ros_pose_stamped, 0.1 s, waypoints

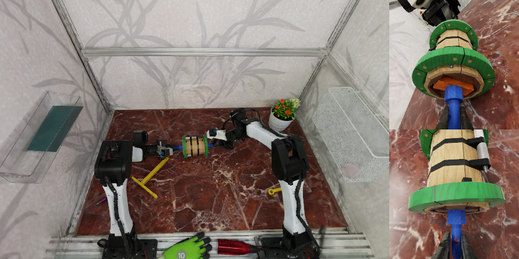R 446 -44 61, 5 71 -70, 99 6 13, 12. L 434 148 54, 27 -93 -23, -73 -5 -68, 12. Camera -124 66 885, 63 -1 -78, -1 -100 1
right_pose: {position: {x: 0.4457, y: -0.0438, z: 0.0612}, orientation: {x: -0.616, y: -0.687, z: -0.305, w: 0.235}}
right_gripper: {position: 0.0121}
left_pose: {position: {x: 0.4340, y: 0.1479, z: 0.0537}, orientation: {x: 0.404, y: -0.672, z: 0.601, w: 0.157}}
left_gripper: {position: 0.0117}

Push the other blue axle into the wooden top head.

right_pose: {position: {x: 0.4300, y: -0.0430, z: 0.0613}, orientation: {x: -0.638, y: -0.663, z: -0.278, w: 0.277}}
right_gripper: {position: 0.0000}
left_pose: {position: {x: 0.4288, y: 0.1403, z: 0.0551}, orientation: {x: 0.334, y: -0.693, z: 0.632, w: 0.096}}
left_gripper: {position: 0.0000}
